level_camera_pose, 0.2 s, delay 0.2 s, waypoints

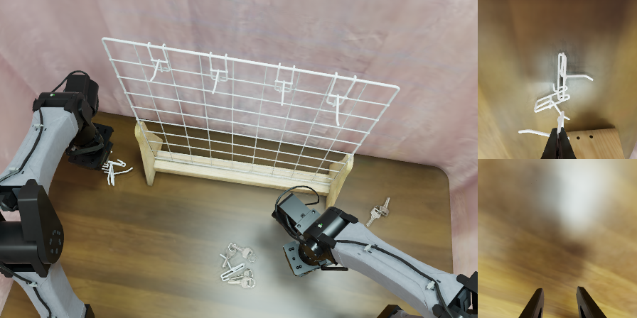R 158 893 144, 1 100 -2, 94 0 35, 35. L -314 864 373, 0 100 1, 24 -1 97, 2. Camera 947, 1 92 40, 100 -1 0
R540723286501600498594500535035 L421716343500600501524499597002

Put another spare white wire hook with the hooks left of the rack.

R520722291501600499571500570036 L421724351500600499517501599000
